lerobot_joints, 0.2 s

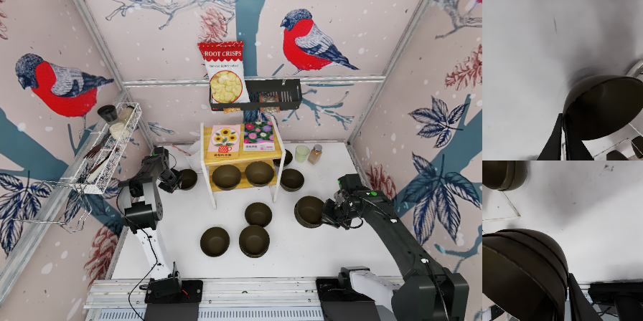R joints 3 66 52 -63 -16 35, 214 -249 141, 19 27 -94, -47 -82 -33, 13. L joints 11 119 90 -53 8 -50, 421 365 54, 16 -11 -98, 85 -49 19, 4. Camera -119 51 897, 64 1 -77, -1 -100 -2
{"right_j1.pos": 3.2, "right_j2.pos": 66.0, "right_j3.pos": 51.9, "right_j4.pos": -63.4, "right_j5.pos": -15.6, "right_j6.pos": 34.7, "right_grip.pos": 14, "left_j1.pos": 11.1, "left_j2.pos": 118.8, "left_j3.pos": 89.5, "left_j4.pos": -52.5, "left_j5.pos": 7.9, "left_j6.pos": -49.6, "left_grip.pos": 4}

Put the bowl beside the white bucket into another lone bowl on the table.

{"right_j1.pos": -7.4, "right_j2.pos": 66.8, "right_j3.pos": 57.9, "right_j4.pos": -65.3, "right_j5.pos": -13.2, "right_j6.pos": 48.9, "right_grip.pos": 0, "left_j1.pos": 11.3, "left_j2.pos": 113.8, "left_j3.pos": 91.5, "left_j4.pos": -59.0, "left_j5.pos": 8.1, "left_j6.pos": -49.4, "left_grip.pos": 0}
